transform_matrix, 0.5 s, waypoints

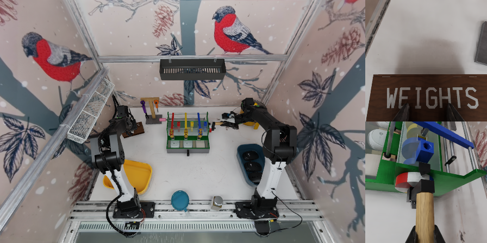R 448 -189 138, 23 74 -64, 94 0 34, 17. L 466 410 89, 54 17 -83, 30 -95 0, 43. Camera -150 55 848, 66 1 -75, 0 -100 -1
right matrix: -0.248 0.940 0.234 0.448 0.678 -0.004 0.735 -0.189 0.692 0.341 -0.636 0.138; gripper: 0.017
left matrix: 0.786 0.305 0.538 0.466 0.252 -0.952 0.172 0.410 0.564 0.000 -0.825 0.089; gripper: 0.043

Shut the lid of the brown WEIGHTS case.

right matrix: -0.246 0.941 0.233 0.447 0.678 -0.004 0.735 -0.189 0.693 0.339 -0.637 0.138; gripper: 0.004
left matrix: 0.808 0.298 0.508 0.455 0.252 -0.955 0.159 0.405 0.532 -0.001 -0.847 0.074; gripper: 0.044
